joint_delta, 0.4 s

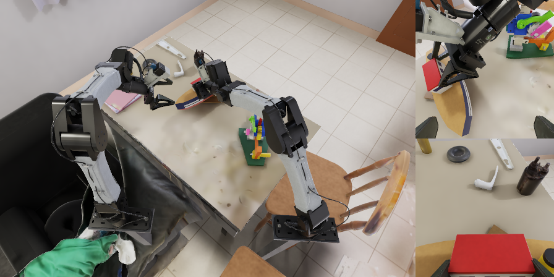R joints 35 135 108 -7 1 -6, 537 67 120, 69 47 -55, 61 -78 10, 70. L joints 1 107 87 -48 60 69, 407 171 199, 20 -86 -47, -98 -19 -6, 91. Camera -189 0 857, 53 3 -85, 5 -100 -1

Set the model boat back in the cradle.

R478456503450339412459 L450452520456472431501
